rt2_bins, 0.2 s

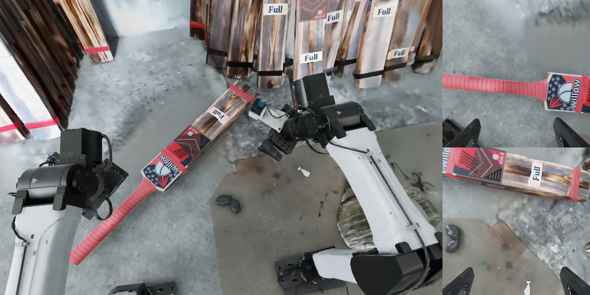R 356 -177 237, 41 30 -86, 75 -65 13, 95. L 275 277 229, 28 24 -93, 73 -68 5, 81. Camera 65 10 783, 45 -7 -89, -16 -99 0

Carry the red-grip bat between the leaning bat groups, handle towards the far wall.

0 138 142 120 124 126 155 0 128 127 118 125 130 156 39
